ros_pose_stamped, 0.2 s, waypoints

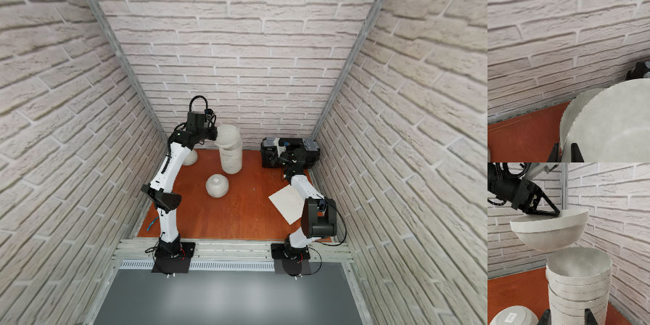R 417 -154 351, 45 89 11, 89 -46 3, 23. L 516 113 397, 84 -28 -47, -31 -95 1, 8. Camera -112 -50 877, 64 0 -77, 1 -100 1
right_pose: {position: {x: 0.4173, y: -0.1539, z: 0.3515}, orientation: {x: -0.564, y: -0.357, z: -0.640, w: 0.381}}
right_gripper: {position: 0.0229}
left_pose: {position: {x: 0.5163, y: 0.1129, z: 0.3971}, orientation: {x: 0.847, y: -0.131, z: 0.509, w: 0.087}}
left_gripper: {position: 0.0077}

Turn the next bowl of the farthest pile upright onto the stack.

right_pose: {position: {x: 0.4214, y: -0.1548, z: 0.3420}, orientation: {x: -0.578, y: -0.343, z: -0.630, w: 0.388}}
right_gripper: {position: 0.0241}
left_pose: {position: {x: 0.5207, y: 0.1127, z: 0.3958}, orientation: {x: 0.846, y: -0.127, z: 0.511, w: 0.089}}
left_gripper: {position: 0.0000}
